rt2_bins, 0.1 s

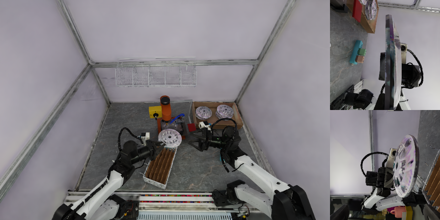R 241 -103 263, 27 96 0, 0 0 -100, 87. L 238 43 231, 37 -92 -13, 13 -8 99, 6. Camera -93 58 882, 66 -5 -75, -10 -99 -2

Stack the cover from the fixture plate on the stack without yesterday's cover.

0 128 128 128 128 128 128 11 128 128 127 128 128 128 255
